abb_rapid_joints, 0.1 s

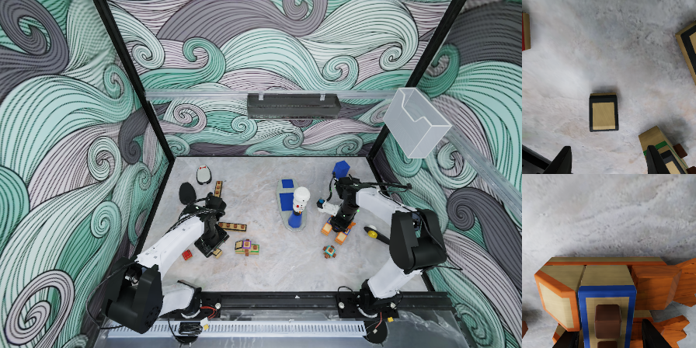R joints 8 97 62 -54 0 -43, 289 -265 45, 2 0 -100, 77 -64 2, 47. L joints -19 73 48 -64 2 -70, 184 234 76, 1 -3 -100, 77 -64 3, 59. Camera -138 68 869, 66 -1 -75, 0 -100 0
T_ROB_R: MoveAbsJ [8.1,96.9,62.0,-54.3,0.3,-42.9], vmax, fine, tool0;
T_ROB_R: g_MoveTo 47.4;
T_ROB_L: MoveAbsJ [-19.3,72.8,47.7,-64.3,1.5,-69.6], vmax, fine, tool0;
T_ROB_L: g_MoveTo 58.8;

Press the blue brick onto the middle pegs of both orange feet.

T_ROB_R: MoveAbsJ [8.1,97.0,62.1,-54.5,0.0,-42.9], vmax, fine, tool0;
T_ROB_R: g_MoveTo 47.5;
T_ROB_L: MoveAbsJ [-19.8,73.6,46.0,-62.8,0.1,-71.6], vmax, fine, tool0;
T_ROB_L: g_MoveTo 58.6;
